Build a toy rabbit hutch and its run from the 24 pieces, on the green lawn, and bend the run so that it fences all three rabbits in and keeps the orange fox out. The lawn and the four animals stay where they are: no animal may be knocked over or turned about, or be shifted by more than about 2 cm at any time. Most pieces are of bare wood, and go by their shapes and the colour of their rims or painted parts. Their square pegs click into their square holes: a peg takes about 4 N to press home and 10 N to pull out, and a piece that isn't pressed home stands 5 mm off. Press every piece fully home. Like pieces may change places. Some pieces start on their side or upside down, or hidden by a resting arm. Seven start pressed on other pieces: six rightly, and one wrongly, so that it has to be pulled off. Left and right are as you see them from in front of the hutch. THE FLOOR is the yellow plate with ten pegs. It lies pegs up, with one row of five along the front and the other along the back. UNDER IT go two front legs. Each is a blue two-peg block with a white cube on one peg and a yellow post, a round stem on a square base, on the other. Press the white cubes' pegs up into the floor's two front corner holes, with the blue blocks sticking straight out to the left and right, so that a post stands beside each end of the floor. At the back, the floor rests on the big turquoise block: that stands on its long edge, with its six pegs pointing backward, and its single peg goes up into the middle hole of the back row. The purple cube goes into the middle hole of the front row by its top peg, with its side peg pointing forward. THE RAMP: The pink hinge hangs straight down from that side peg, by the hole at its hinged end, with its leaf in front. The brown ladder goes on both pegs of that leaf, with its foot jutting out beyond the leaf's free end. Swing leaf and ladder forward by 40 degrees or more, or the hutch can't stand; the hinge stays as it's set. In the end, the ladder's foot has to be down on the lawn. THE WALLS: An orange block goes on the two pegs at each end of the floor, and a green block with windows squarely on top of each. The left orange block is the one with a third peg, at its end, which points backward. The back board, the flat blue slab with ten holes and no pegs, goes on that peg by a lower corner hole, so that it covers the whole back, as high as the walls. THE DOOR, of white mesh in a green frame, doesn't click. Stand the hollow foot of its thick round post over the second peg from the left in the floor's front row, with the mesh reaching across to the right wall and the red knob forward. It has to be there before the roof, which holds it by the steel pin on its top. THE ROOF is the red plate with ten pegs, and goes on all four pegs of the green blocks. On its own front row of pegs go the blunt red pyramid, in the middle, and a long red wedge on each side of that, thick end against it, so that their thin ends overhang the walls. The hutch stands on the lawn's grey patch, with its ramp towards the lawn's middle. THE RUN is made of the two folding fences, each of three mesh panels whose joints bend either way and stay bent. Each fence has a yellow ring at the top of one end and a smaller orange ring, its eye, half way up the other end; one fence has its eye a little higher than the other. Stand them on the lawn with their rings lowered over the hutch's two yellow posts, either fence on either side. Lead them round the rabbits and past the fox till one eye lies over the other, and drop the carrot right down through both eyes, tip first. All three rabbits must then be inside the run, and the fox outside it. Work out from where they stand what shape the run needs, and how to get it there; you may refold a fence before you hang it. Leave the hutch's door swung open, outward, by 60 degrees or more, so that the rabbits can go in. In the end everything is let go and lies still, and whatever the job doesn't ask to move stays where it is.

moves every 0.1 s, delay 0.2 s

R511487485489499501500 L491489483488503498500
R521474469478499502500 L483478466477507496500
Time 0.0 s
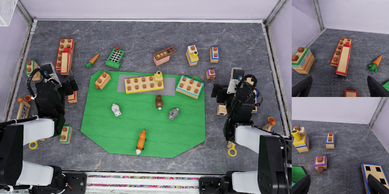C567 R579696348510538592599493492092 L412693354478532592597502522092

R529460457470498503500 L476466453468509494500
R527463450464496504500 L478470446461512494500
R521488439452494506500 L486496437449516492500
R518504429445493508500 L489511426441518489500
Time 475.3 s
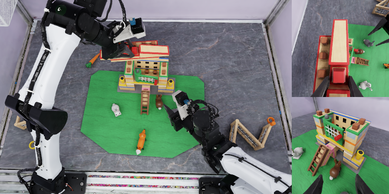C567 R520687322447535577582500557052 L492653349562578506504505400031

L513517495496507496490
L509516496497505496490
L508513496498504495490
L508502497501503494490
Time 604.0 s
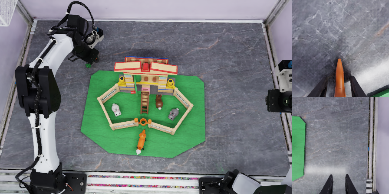C567 R599669316500591540600501498021 L440715384516596524583500444038

L501500500500500500462
L501500500500500500462
L501500501500500499484
L501500500500500500487
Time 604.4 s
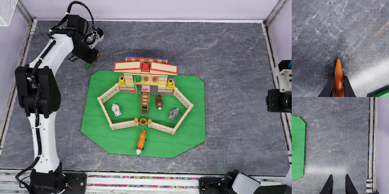C567 R599669316500591540600501498021 L440715384516596524583500444014

L501500500500500500487
L501499501500500500487
L501499501
L501499500
L501499500
L501499501
R484497501502502502500 L501488499500498499490
R468493502503504503500 L502477498500497498490
R447489503505506505500 L509465487496475487490
R436490502505508506500 L516454477493454475490
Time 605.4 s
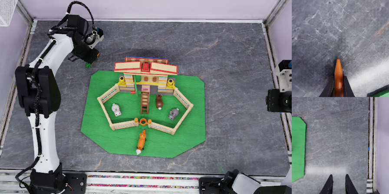C567 R596667317500591542600501497021 L440715383517596523583499445014

R432493502504509507500 L521440463490440467490
R433494505504509508500 L525425459489435464490
R432493508506508509500 L527417462489433463490
R431490511507507510500 L527420462486432461490
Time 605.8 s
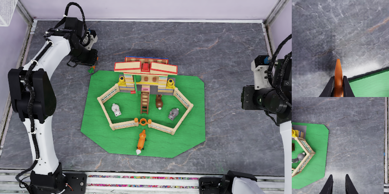C567 R574662318494587548600506501021 L443709373525595519596478482014

R428485513508505512505 L528428457478431459490
R425481516509504513505 L528432454472431456490
R423478519509503515500 L525436455471438459490
R421478519509503516500 L523439453472446463490
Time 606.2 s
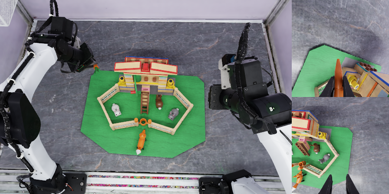C567 R545658319481583552598517507025 L451684359543586527567449554014

R422478519508503518500 L519447458477460471490
R420477518507502519500 L516456461482471477490
R420477518505501519500 L509472473487482485490
R418477516504500520500 L504486482491489491490
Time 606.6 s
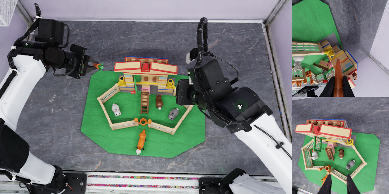C567 R519652322467577555594531513025 L457668348555577531519452585014

R420480513502499519500 L502493489495494495490
R421483509499497519500 L501494491497496497490
R429484508499496517505 L500494491499497498490
R436485508498496516505 L500494492
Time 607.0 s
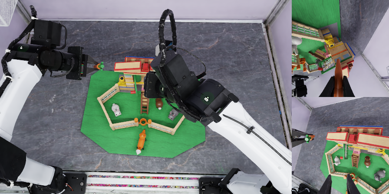C567 R495647325453570554587546517025 L458666345558576530509457590014

R448492510499497513500 L500493493
R455499512500498511500 L500492496
R462510515500499507500 L500495498
R464516517501500505500
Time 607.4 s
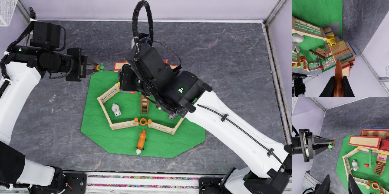C567 R480644328443564551581556519030 L458664344558575531507458590014

R466519519501500504500
R467521519501500503500
R474513514502500503500
R481505509502500504500
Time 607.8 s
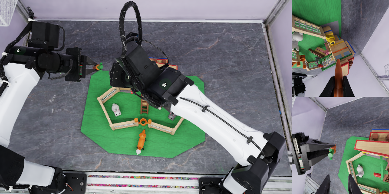C567 R473651333443565550580557518030 L458664343558575531507457590014

R487499504502500504500
R488496503502499504500
R489497502502499503500
R489498502502499503500
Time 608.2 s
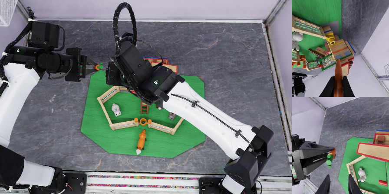C567 R471653335443565550580557518030 L458664343558575531507457590014

R491500502
R493503501
R496504501
R499503500
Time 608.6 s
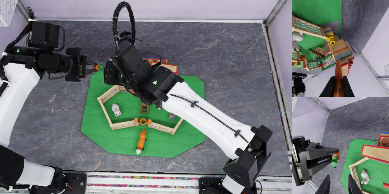C567 R469652336440562551578559520030 L458664343558575531507457590014

hold
hold
hold
hold
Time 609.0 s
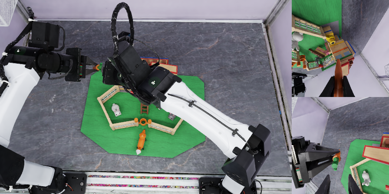C567 R468652336440562551578559520030 L458664343558575531507457590014

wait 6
R498497502499500498500
R495494504499500497500
R490498508
R487507510
R488516510498500497500
R489518510499500497500
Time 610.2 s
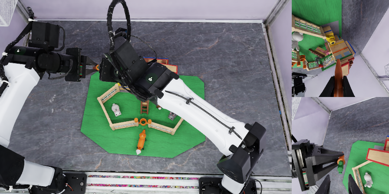C567 R466650338440561551578559520030 L458664343558575531507457590014

R492509507
R496500505
R497494504
R498493503
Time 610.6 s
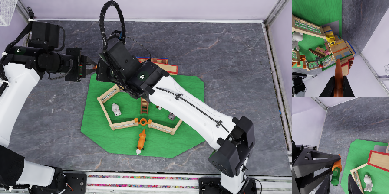C567 R463657340442565549580557518030 L458664343558575531507457590014

R498494503
R498494503
R498495503
R499498502
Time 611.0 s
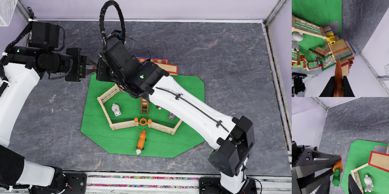C567 R463656340442564550579558519030 L458664343558575531507457590014

R500502501
R501504501
R501503501
hold
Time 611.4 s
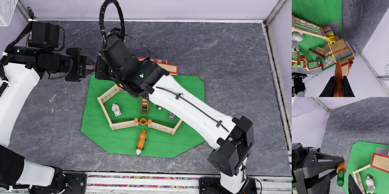C567 R462654341441563550579558519030 L458664343558575531507457590014

hold
hold
hold
R501501500499500500470
R501501500499500500470
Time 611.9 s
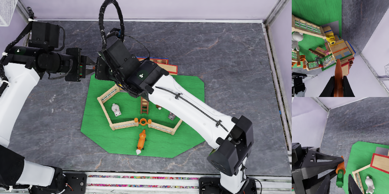C567 R462655341441563550579558520030 L458664343558575531507457590014

R500500500499500500488
R499499499499500501490
R499499499499500501490
R500499500500500501490
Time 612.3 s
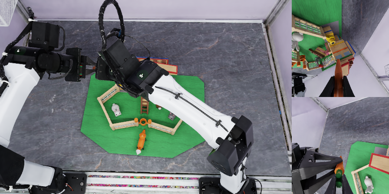C567 R463655341442564551580557519011 L458664343558575531507458590014

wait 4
L500500500500501500514
hold
hold
L501500500500500500490
